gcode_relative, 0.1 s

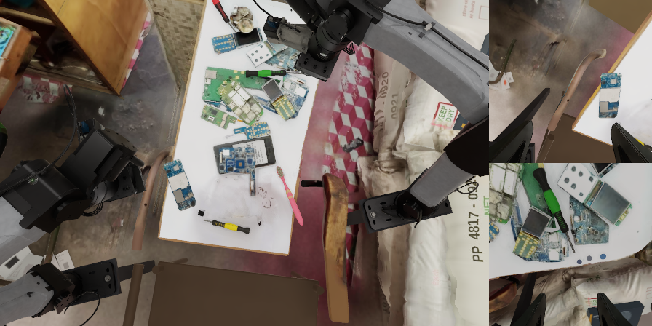R 333 -222 194, 24 -1 -97, 79 -58 20, 51. L 186 212 160, 29 -4 -96, 3 -100 5, 78. Camera 10 2 829, 22 -6 -97, -23 -97 1

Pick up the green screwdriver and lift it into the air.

T1 G91 G1 X3.2 Y10.5 Z-5.3 A-1.0 B0.6 C2.4 S43.8
T2 G91 G1 X-4.3 Y-11.6 Z-8.2 A-0.4 B0.6 C0.2 S71.7
